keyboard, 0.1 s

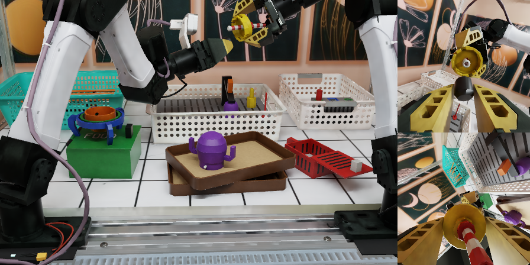R 105 134 1008, -88 47 3, 40 78 -48, 61. L 63 176 989, 90 -27 35, 26 -31 -91, 27. Camera 403, 0 37 93, 100 0 0

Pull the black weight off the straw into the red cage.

R> x12 L> a1 s1 x14
